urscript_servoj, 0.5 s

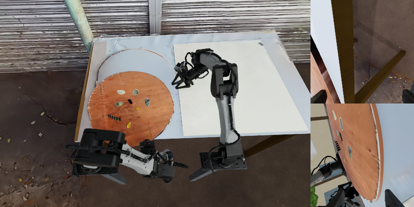R joints 7 148 120 -85 -58 -20, 407 -107 54, -30 82 -49, 8 -49 -87, 50. L joints -99 107 46 -39 -40 -16, 70 56 -14, 66 4 -75, -75 -4 -66, 94. Camera -151 24 860, 48 -1 -88, -4 -100 0
servoj([0.1223, 2.5756, 2.1022, -1.4852, -1.0168, -0.3504]) # right
rq_move(118) # right
servoj([-1.7303, 1.8713, 0.7972, -0.6820, -0.7045, -0.2842]) # left
rq_move(0) # left

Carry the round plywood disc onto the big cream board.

servoj([0.1130, 2.5276, 2.0478, -1.4405, -1.0053, -0.3844]) # right
rq_move(119) # right
servoj([-1.7250, 1.7335, 0.7362, -0.7318, -0.7563, -0.2181]) # left
rq_move(28) # left
